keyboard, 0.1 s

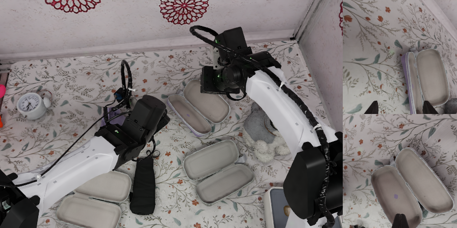R 96 659 452, -29 86 41, 96 28 9, 0. L -57 705 382, 18 68 71, 73 -58 36, 50. Camera 833, -1 88 48, 100 1 0

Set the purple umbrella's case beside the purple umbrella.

R> s1 L> d7 w1 x2
